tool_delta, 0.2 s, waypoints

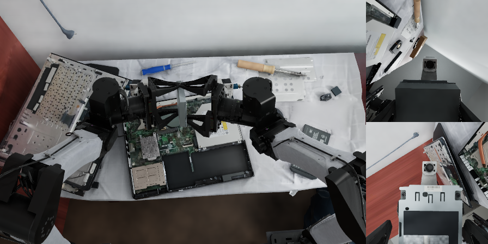R 6 776 353, -94 20 28, 3 86 -51, 95. L -16 790 369, 94 17 31, -2 -85 53, 74. Camera 969, 0 93 36, 100 0 0

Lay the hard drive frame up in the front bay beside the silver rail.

R499501500500501501500 L500500500500500500459
